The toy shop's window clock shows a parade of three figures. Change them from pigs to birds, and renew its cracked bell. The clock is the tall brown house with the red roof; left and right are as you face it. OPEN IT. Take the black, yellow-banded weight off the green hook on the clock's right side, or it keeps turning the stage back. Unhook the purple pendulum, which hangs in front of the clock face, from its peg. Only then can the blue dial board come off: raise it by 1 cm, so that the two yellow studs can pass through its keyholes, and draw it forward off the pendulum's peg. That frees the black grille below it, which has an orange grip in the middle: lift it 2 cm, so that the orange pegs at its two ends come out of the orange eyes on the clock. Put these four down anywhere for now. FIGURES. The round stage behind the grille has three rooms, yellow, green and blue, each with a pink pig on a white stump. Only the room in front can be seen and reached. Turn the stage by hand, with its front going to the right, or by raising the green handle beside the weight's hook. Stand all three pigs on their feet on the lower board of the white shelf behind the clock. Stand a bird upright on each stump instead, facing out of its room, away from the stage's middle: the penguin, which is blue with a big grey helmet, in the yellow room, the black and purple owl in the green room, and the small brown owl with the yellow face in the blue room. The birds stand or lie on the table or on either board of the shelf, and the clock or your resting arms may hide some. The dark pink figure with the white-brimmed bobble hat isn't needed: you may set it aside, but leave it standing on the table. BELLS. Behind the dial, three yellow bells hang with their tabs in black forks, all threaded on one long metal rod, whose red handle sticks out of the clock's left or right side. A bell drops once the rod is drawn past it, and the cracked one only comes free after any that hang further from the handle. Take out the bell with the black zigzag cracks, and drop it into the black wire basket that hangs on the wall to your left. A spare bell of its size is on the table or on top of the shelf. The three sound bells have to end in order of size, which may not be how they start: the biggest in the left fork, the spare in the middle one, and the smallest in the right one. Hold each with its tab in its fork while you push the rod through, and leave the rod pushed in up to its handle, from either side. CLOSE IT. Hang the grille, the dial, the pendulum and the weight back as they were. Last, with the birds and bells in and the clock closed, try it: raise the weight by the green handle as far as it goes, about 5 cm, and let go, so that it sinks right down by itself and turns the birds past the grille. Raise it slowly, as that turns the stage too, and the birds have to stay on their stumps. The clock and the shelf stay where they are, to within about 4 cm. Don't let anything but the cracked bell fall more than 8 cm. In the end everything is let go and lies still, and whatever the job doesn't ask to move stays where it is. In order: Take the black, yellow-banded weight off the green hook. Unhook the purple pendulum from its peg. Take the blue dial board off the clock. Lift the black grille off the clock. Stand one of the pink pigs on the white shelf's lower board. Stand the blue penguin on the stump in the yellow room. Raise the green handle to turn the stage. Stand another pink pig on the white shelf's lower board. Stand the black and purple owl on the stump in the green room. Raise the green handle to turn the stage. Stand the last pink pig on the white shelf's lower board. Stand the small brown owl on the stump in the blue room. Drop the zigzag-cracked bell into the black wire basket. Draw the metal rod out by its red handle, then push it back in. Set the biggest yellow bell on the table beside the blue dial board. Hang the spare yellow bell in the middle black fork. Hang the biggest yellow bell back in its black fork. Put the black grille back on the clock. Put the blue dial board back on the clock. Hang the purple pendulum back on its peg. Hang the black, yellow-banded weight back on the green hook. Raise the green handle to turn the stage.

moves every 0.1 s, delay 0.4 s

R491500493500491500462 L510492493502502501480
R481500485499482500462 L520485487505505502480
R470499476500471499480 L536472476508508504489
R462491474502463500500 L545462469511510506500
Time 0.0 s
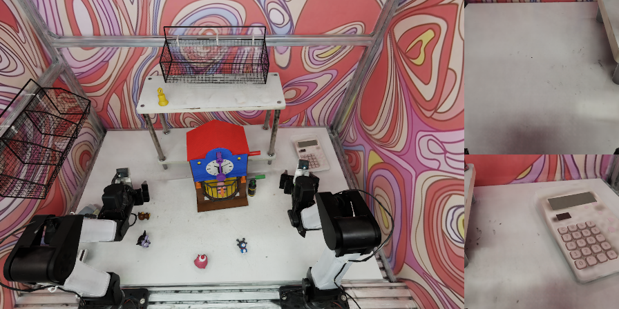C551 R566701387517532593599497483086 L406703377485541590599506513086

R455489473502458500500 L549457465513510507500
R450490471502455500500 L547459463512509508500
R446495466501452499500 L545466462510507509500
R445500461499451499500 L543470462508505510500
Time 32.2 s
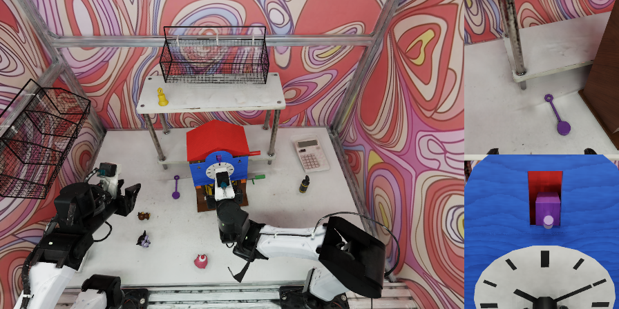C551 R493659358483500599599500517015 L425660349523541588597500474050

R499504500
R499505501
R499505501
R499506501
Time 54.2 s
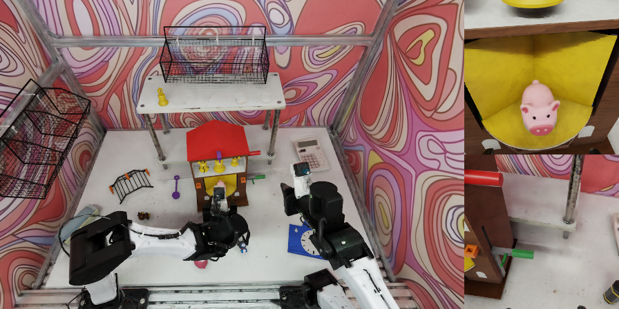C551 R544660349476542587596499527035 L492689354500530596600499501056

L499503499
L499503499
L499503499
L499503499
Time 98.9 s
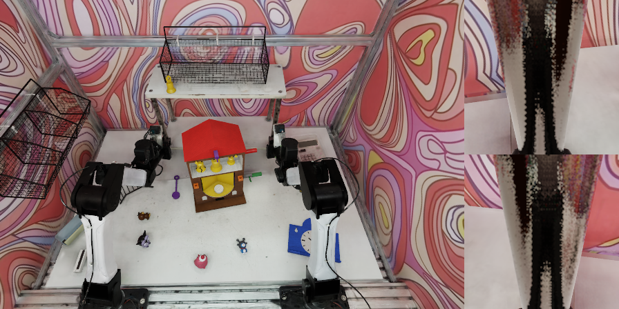C551 R545695430483522596598498517020 L431698431517523596598499483021

R496496491 L497492488
R495496490 L497492486
R495497491498499502490 L497492488
R495497490497499502490 L497493487
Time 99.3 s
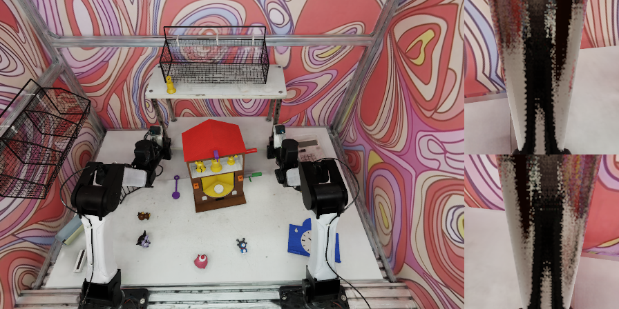C551 R546695429484520596598497517020 L431698430517522596598499482021

R495497490497500502490 L497493485
R495497491496500502490 L497493487
R495497490496500502490 L496493486
R496497490496501502490 L496493485
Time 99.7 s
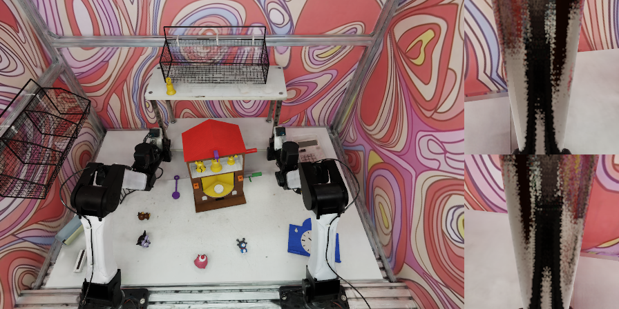C551 R546695428483519597598497518020 L431698428517520597598499483021

R497497491496501502490 L496493486
R497497491497501502490 L496493486
R497497490497501502490 L497493485
R497497491497501502490 L497493487
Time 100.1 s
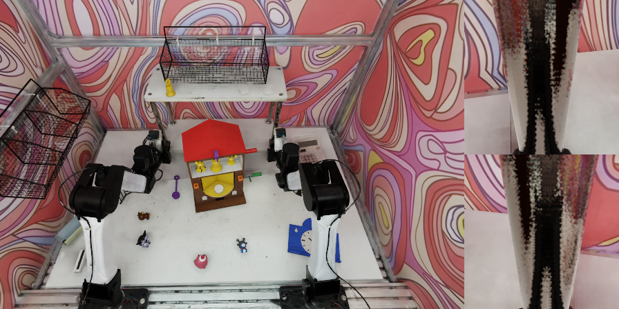C551 R546695426483519597598497518020 L431698425517519597599499483021

R497497491496501502490 L497493486
R497497491496502502490 L497493485
R497497491496502502490 L497493486
R497497491496502502490 L497493485
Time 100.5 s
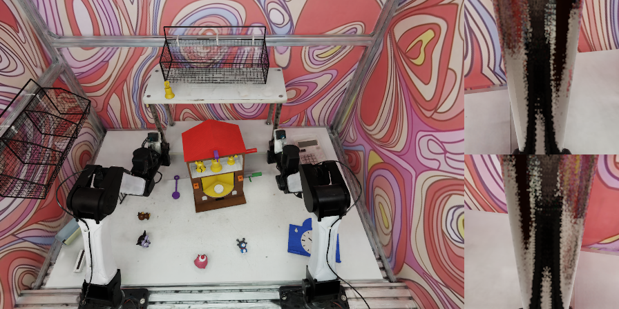C551 R545695424482518597598497519020 L430698422516519597599499484021

R497497491496502502490 L497493485
R497497492496502502490 L497493486
R498497491496502502490 L497493486
R497497491497503502490 L497493485
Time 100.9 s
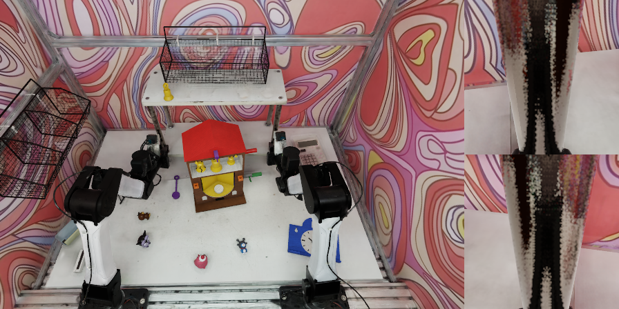C551 R545695422481519596598497520020 L430698420516519597599499484021

R498497492497503502490 L498493486
R498497492497503502490 L498493486
R498497492497503502490 L498493486
R498497492496503502490 L498494486
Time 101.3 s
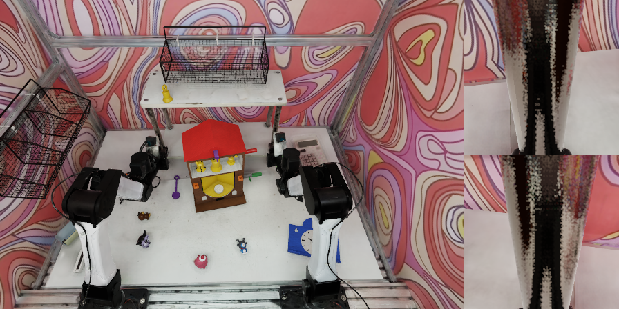C551 R544695420481519596598497520020 L429698417515520597599499485021

R498497492496503502490 L498493486499503501490
R498497492496503502490 L498493486499503501490
R498497492497503502490 L499493486499503501490
R499497492497503502490 L499494486499503501490
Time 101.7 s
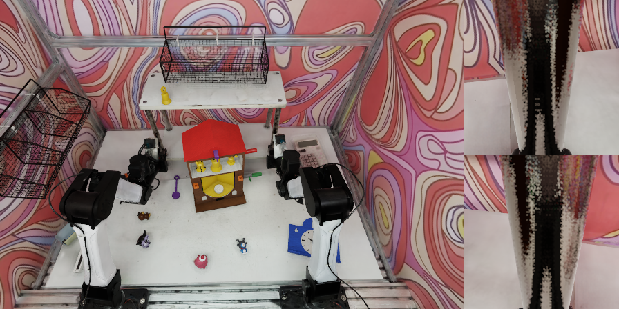C551 R544695418480519596598497521020 L429698415515520597599499485021

R499497493497504502490 L499493487499503501490
R500497495497504502490 L500493489499503501490
R500497497497504502490 L500493491499503501490
R500497498497504502490 L500493493499503501490
